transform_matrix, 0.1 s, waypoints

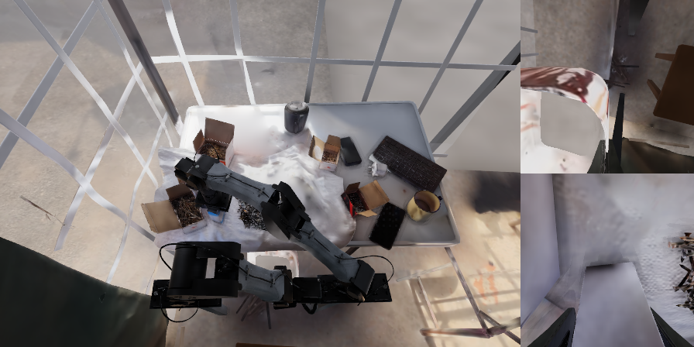R 265 170 33, -2 -2 -100, -22 -97 2, 62. L 14 -43 -38, 18 -10 -98, -98 -9 -17, 3. Camera -105 26 906, 50 -1 -87, -3 -100 -1
right matrix: 0.975 -0.222 -0.018 0.265 -0.222 -0.975 -0.017 0.170 -0.014 0.020 -1.000 0.033; gripper: 0.062
left matrix: 0.075 -0.981 0.177 0.014 -0.990 -0.094 -0.104 -0.043 0.118 -0.167 -0.979 -0.038; gripper: 0.003

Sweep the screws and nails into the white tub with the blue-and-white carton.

right matrix: 0.975 -0.222 -0.010 0.263 -0.222 -0.975 -0.015 0.163 -0.007 0.017 -1.000 0.034; gripper: 0.057
left matrix: 0.075 -0.983 0.170 0.013 -0.989 -0.094 -0.110 -0.043 0.124 -0.160 -0.979 -0.037; gripper: 0.000
